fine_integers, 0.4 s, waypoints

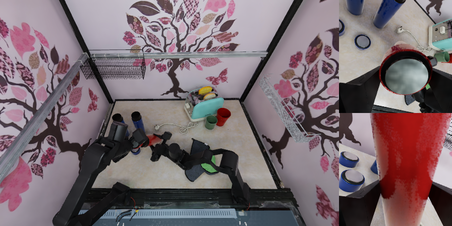R 285 161 139, 64 77 -6, 64 -48 60, 59. L 197 221 274, 56 -24 -79, 35 -79 50, 58. Camera -113 51 881, 63 0 -77, -1 -100 -1
28518,16117,13940,-15767,-14980,-20315,5882,19672,22143,27407,25472,6971,7092,5767

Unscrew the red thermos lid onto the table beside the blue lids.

28504,16198,14077,-16202,-14204,-19706,4383,20391,23646,28524,25649,7255,7466,4407
